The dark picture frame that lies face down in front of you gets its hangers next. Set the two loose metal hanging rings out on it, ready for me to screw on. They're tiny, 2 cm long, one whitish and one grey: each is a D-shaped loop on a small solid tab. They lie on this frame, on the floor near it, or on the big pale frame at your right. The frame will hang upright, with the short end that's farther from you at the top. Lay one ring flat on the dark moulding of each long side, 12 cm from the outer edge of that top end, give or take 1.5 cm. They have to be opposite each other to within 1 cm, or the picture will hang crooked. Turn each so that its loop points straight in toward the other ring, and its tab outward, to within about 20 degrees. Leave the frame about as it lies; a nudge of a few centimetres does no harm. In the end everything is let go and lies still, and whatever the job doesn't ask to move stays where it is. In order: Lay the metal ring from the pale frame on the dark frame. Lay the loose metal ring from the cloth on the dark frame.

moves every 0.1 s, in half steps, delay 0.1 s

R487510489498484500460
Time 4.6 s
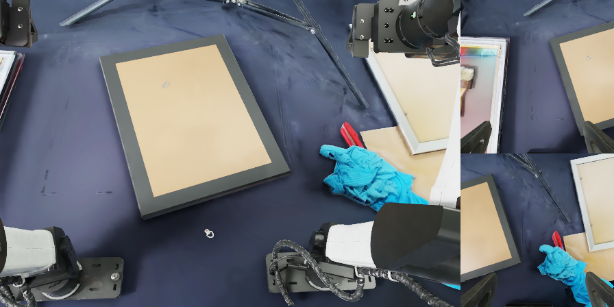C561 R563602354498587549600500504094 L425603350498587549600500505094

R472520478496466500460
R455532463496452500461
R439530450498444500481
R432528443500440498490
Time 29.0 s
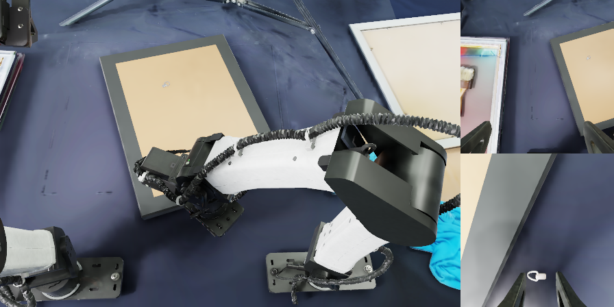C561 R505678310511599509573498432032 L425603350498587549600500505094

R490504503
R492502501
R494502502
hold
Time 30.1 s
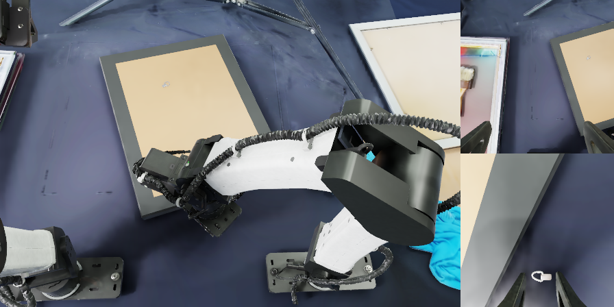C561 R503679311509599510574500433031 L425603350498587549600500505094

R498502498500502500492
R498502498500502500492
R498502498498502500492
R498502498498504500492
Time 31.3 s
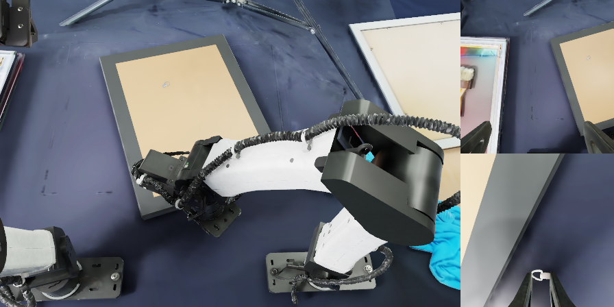C561 R503679311509599510575500433019 L425603350498587549600500505094

R498496498
R498492498
R498482498
R498474498
R498474498
R500476498
R502478496
R504480496
R502480496
R502480496
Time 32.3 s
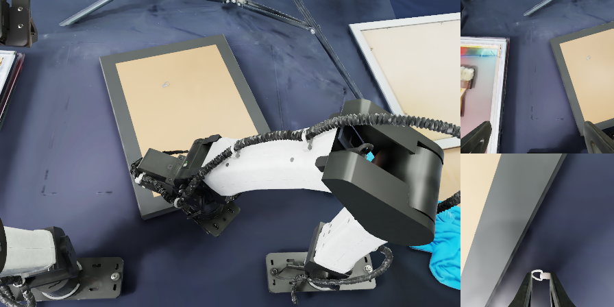C561 R503678311509599510575500433019 L425603350498587549600500505094

R502482498
R502486498
R500490498
R500494498
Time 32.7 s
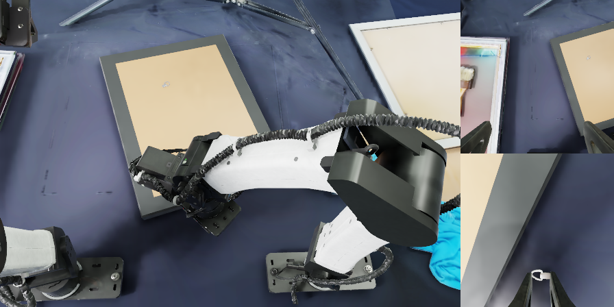C561 R503676310510599510574499432019 L425603350498587549600500505094

hold
hold
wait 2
R498478502
R498456502
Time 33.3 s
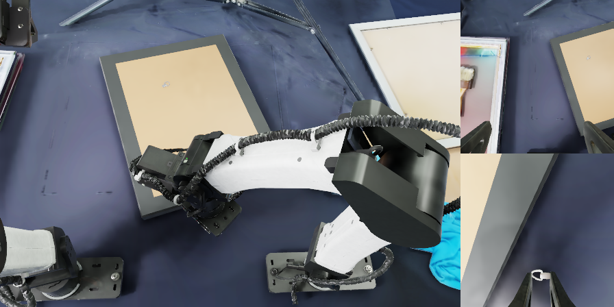C561 R503676310510599509573499432019 L425603350498587549600500505094

R501454520502486502500
R508466535500474500500
R520484558498462494500
R521490578498456494500
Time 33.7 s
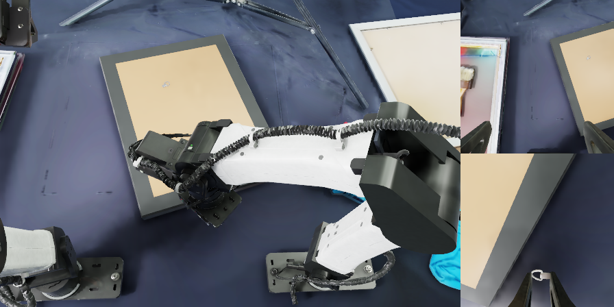C561 R502669313506599510576502436019 L425603350498587549600500505094

R511494565500460494500
R509500567500458494500
R509506573500458494500
R508508581500460494500
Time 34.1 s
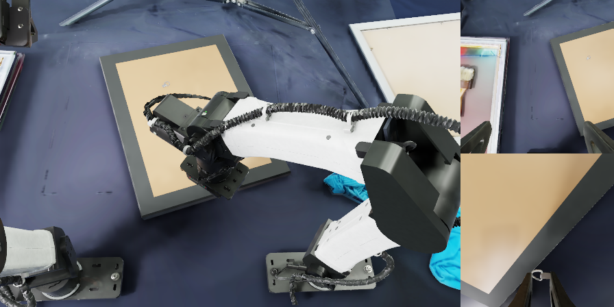C561 R504666324504599511585502447019 L425603350498587549600500505094

R508510591500460494500
R501510592500456496500
R499512592500456498500
R499512594502456500500
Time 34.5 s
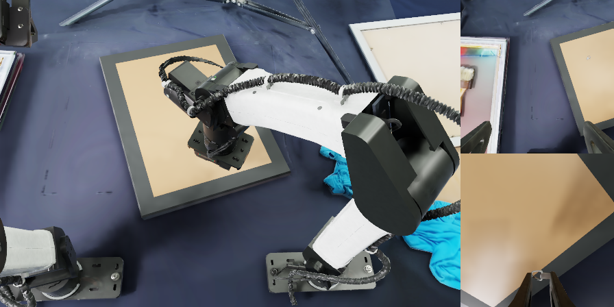C561 R507665337505599511591500459019 L425603350498587549600500505094

R497514596502456500500
R495514596502458502500
R495516600504458502500
R497518602504458502500
